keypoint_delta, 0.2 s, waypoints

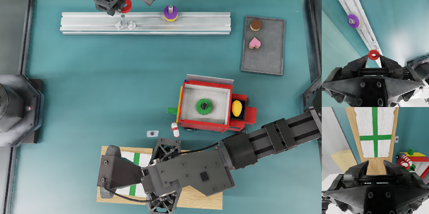R -16 663 -8, 0 100 0, 12 0 99, 53. L -124 664 433, -3 100 -2, -42 -3 -91, 40. Camera 796, -4 97 23, 100 4 0

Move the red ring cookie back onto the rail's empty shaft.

R500500500500500504500500496 L486496500511501515497499489
